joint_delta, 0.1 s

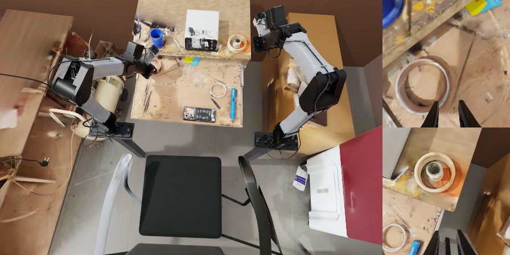R joints 20 95 85 -50 0 0, 392 -256 199, 47 17 -87, 34 -94 0, 23. L joints -23 89 42 -7 10 13, 325 229 61, 46 -38 -80, -64 -77 -1, 26. Camera -267 4 985, 30 1 -95, 7 -100 1

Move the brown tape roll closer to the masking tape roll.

R500500500500500500501 L491551520524492494500
